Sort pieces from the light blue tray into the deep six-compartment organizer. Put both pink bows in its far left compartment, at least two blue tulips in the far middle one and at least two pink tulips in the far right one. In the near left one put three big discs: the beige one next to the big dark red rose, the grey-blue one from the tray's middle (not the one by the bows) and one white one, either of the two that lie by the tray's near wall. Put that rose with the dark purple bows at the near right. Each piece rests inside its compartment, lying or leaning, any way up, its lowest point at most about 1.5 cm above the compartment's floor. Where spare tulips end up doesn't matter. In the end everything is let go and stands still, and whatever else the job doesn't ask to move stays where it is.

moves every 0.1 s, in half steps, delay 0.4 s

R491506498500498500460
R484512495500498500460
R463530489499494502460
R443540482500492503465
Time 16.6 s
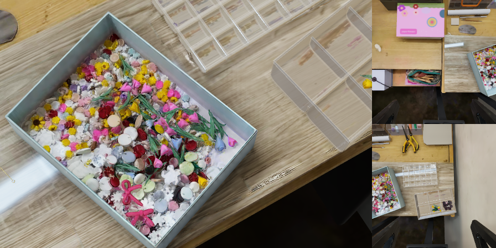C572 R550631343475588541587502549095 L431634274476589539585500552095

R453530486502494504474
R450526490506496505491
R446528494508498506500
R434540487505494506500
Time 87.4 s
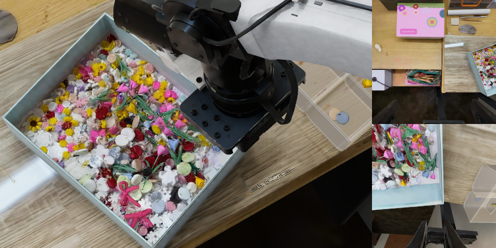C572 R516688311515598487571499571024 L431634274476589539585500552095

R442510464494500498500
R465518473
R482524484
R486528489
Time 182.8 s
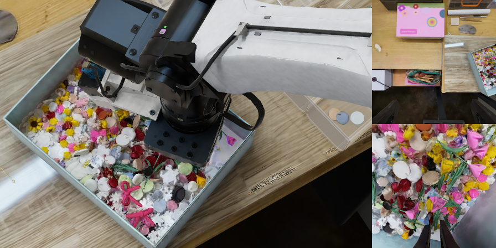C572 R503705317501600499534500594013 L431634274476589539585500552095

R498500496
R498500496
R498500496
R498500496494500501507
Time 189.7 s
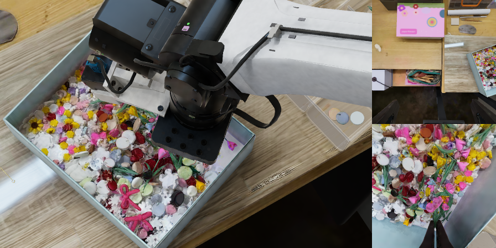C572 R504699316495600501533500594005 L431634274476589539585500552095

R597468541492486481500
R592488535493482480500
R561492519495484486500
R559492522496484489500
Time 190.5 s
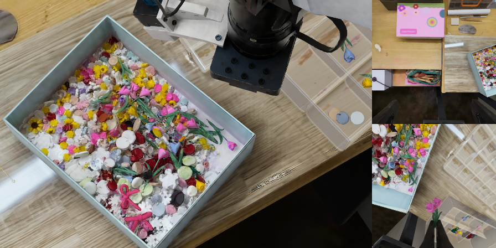C572 R519684328502600500529499596005 L431634274476589539585500552095

R566496523493484487500
R577496531494482485500
R562496525494488488500
R559498525494484488500
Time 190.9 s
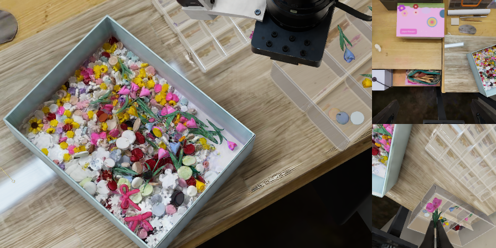C572 R529684334506600500525498597005 L431634274476589539585500552095

R562498527493484487500
R573498536491482486500
R558498529493488487500
R554502531493484487500
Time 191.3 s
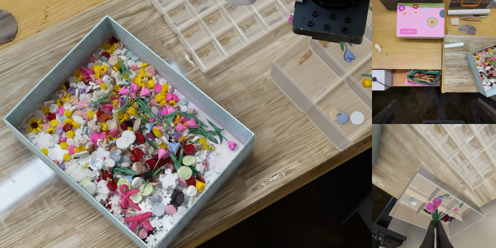C572 R539684339511599499520498598005 L431634274476589539585500552095

R559504532491484486500
R571506542491482486500
R566532538491486486500
R545554530493488490500
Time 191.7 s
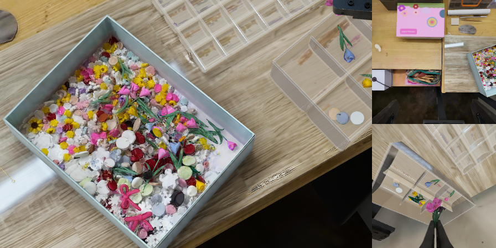C572 R549683345516599499516498599005 L431634274476589539585500552095

R524568521493488492500
R513558513494492495500
R504552511495494496500
R503546510
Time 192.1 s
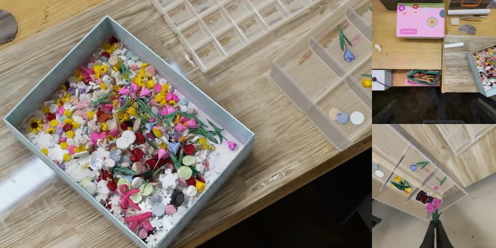C572 R559685350522598499511499599005 L431634274476589539585500552095

R502548504
R503544500
R502538501
R502534501
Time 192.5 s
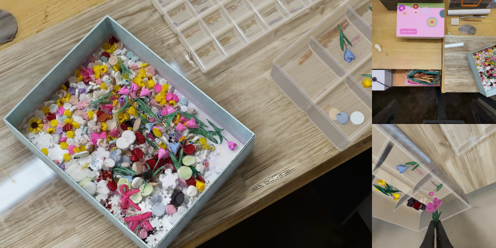C572 R561692352524597498507500600005 L431634274476589539585500552095

R503532500
R504530495494500498500
R504530495493500500500
R505528494493500500500
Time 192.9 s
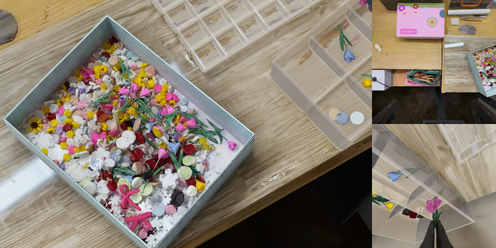C572 R561698353524597499506499600005 L431634274476589539585500552095

R505526494493500500514
R503522492493500500508
R502518491493500500500
R502516491491500498500
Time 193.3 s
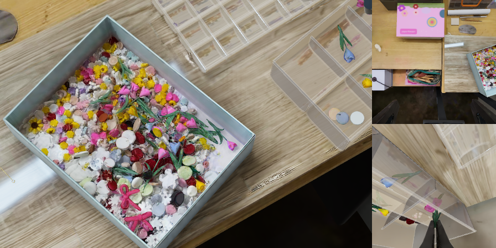C572 R561700354524597500506499600005 L431634274476589539585500552095

R503516490491500498500
R503516490491500498500
R503514490491500498500
R503514490491500498500
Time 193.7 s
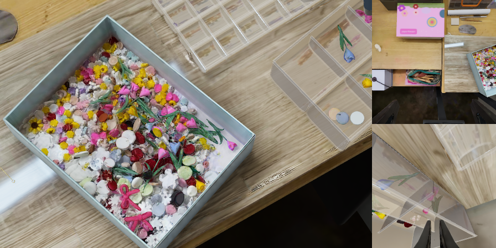C572 R561701354523597500506498600013 L431634274476589539585500552095

R503514490491500498500
R503514490491500498500
R503514490491500498500
R502512491493500500500
R500506493
R502502494
R501502496
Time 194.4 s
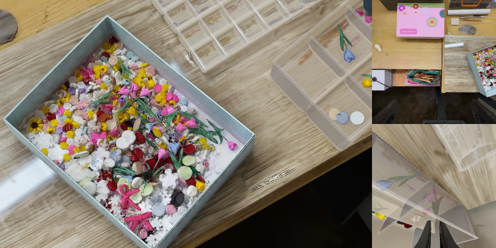C572 R561702354524597500506499600013 L431634274476589539585500552095

R501502496
R501502496
R499500494
R499502494
R501502496
R501500496
R501500496
R501500496
R501500496
R501500496
R501500496
R501500496
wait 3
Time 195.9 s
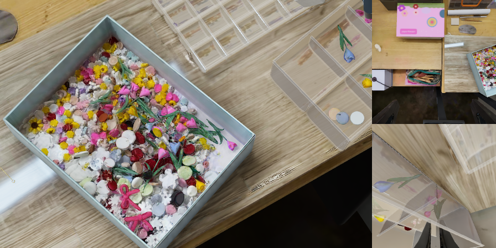C572 R561703353524597498506501600013 L431634274476589539585500552095

R498490499
R498480499
R497450500
R496422505
R473404499505492504510
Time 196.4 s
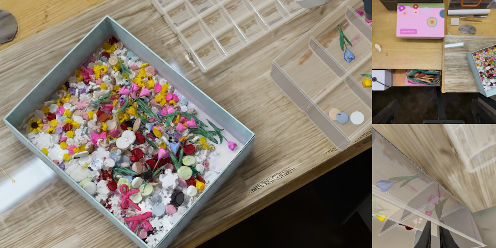C572 R561703353524597497506501600013 L431634274476589539585500552095

R454400485505482506510
R433424466503472510506
R416452456502466511500
R422472458500468513500
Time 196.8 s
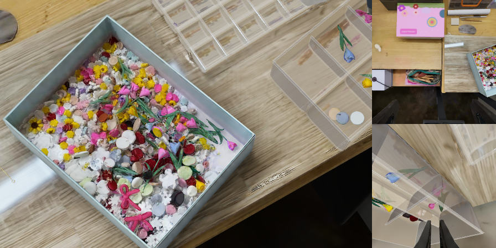C572 R561698353525597495506504600015 L431634274476589539585500552095

R422482461500468513500
R422486458500468513500
R424486462503470512500
R419486461502468514500
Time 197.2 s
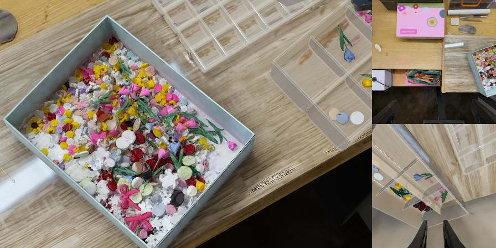C572 R554689350523597498495503600022 L431634274476589539585500552095

R416486461503468515500
R420486467503470515500
R415486466504468518500
R411484468505466519500
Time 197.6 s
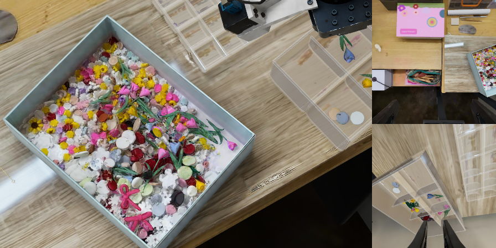C572 R541689342519598500476505597022 L431634274476589539585500552095

R413484472505468519500
R407484470505468519500
R403482472504468521500
R405484476504470521500
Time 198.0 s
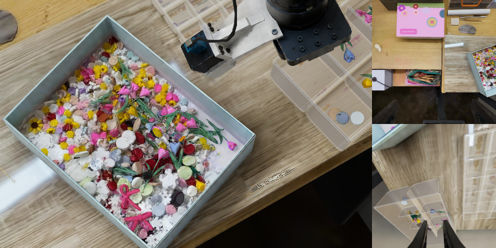C572 R530689336516599501460506591022 L431634274476589539585500552095

R402488473503468520500
R402492470501466518500
R406492471501468518500
R405502470501466518500
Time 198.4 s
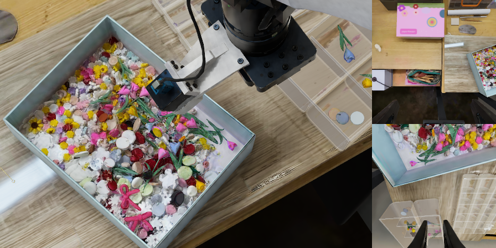C572 R519688330510599503445503583022 L431634274476589539585500552095

R411510472501468518500
R420512477501472518500
R438520485502482517500
R452522496503490515500
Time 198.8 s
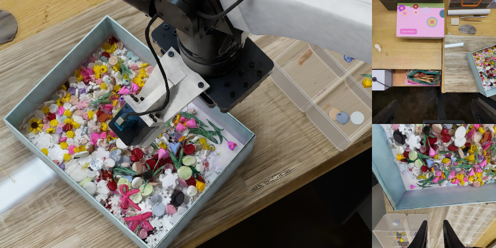C572 R508688324505600503432501573022 L431634274476589539585500552095

R463528499503494512500
R472532497501496508500
R475528493501496508500
R475522493501496508500
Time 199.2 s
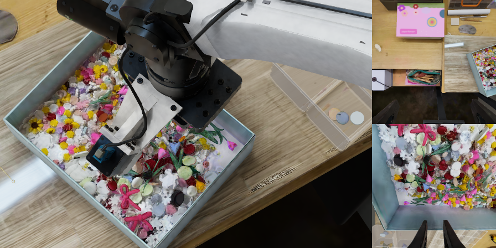C572 R500692321501600503423499564022 L431634274476589539585500552095

R476518495501496508500
R478520493501496508500
R480520493500498507500
R480516493500498507500
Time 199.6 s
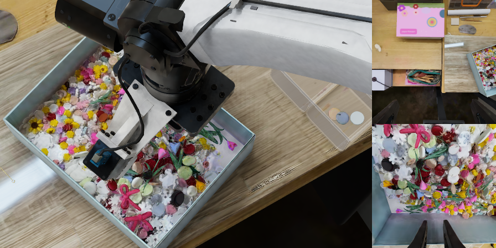C572 R499696321500600504423498564022 L431634274476589539585500552095

R479510494500498507500
R480506493500498507500
R482504494500498507500
R483502492500498507500
